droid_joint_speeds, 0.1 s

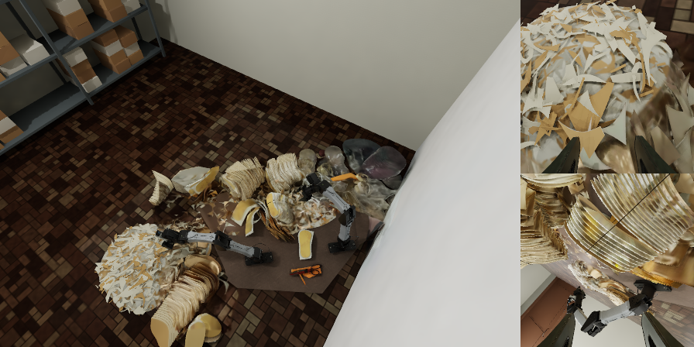R joints 30 104 109 -66 -34 88, 320 -15 291, 7 69 -72, -73 -45 -51, 61. L joints 75 143 138 -39 0 11, 166 944 165, 19 70 -69, 92 -37 -13, 51. Camera -552 382 1973, 55 -8 -83, -15 -99 0

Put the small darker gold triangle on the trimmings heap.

[0.00, 0.00, 0.00, 0.00, 0.00, 0.00, 0.33, -0.01, -0.23, -0.19, 0.00, 0.02, -0.03, 0.43]
